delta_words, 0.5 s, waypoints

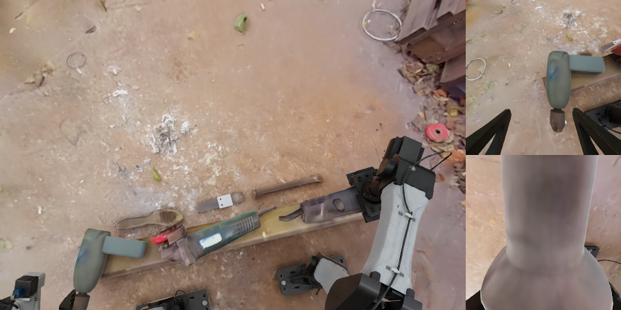R 334 787 146, 5 100 1, 27 0 -96, 77. L -398 725 -77, -4 76 64, 99 12 -8, 91. Camera 949, 0 95 32, 100 0 0

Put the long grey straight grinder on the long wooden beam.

R down 16 away 4 tipnear 1 tipleft 2 close 41 L right 0 tipaway 0 open 1
